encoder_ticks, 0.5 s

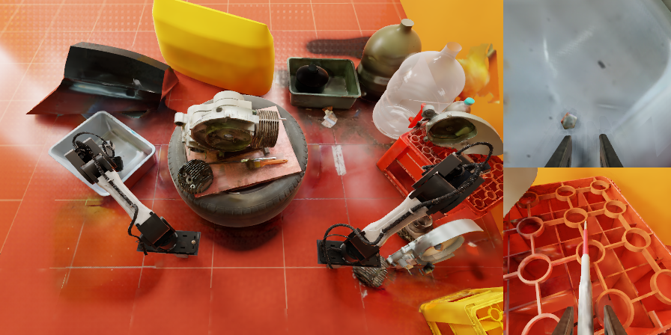R joints -50 118 59 23 23 14, 279 -742 268, 19 -82 -53, -97 -24 2, 26. L joints 50 162 106 -17 14 33, 371 690 35, 38 7 -92, 26 -97 4, 24. Camera -177 8 1176, 46 3 -89, 7 -100 0
1481,3393,2724,2314,2307,2208,26,2620,3887,3254,1857,2211,2418,24

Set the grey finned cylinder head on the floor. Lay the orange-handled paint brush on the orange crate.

1491,3222,2617,2275,2184,2106,27,2603,3676,3120,1779,2186,2345,38
